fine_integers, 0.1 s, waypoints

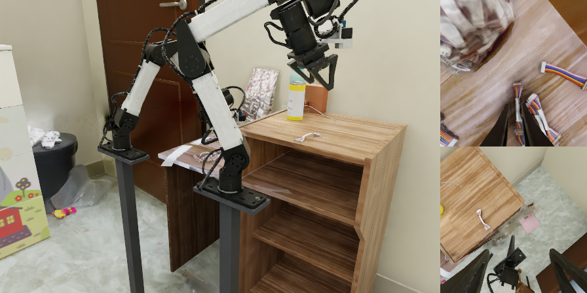R 135 -416 394, 37 -31 -88, -64 -77 0, 94. L 410 80 48, 32 -27 -91, -65 -76 0, 20. Camera -644 -741 523, 73 59 -35, 63 -77 0
13548,-41575,39389,27115,-9829,6972,9400,40997,7977,4775,27483,-10110,6099,1977

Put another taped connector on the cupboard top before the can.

13576,-41589,39423,27215,-9627,7008,9400,40376,8157,3916,27488,-10330,5670,2016
